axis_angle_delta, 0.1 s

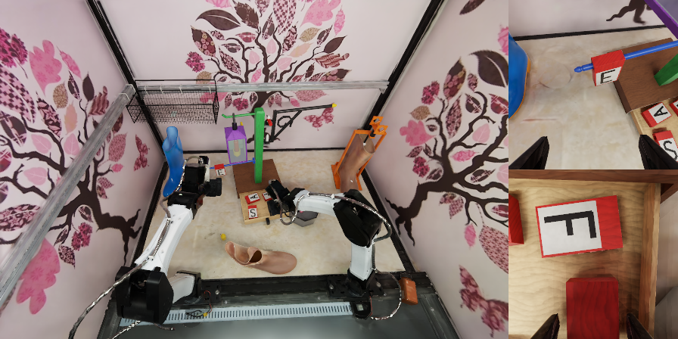R 342 -46 37, 40 9 -91, 21 -98 0, 55. L 364 247 232, 76 -9 -64, -11 -99 0, 81. Camera -137 84 911, 64 -3 -77, -4 -100 0

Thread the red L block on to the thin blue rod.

right position: -0.3 -0.2 -0.6; rotation: 0.01 0.51 0.86 1.0; gripper: 5.4
left position: 0.0 0.0 0.0; gripper: 8.2
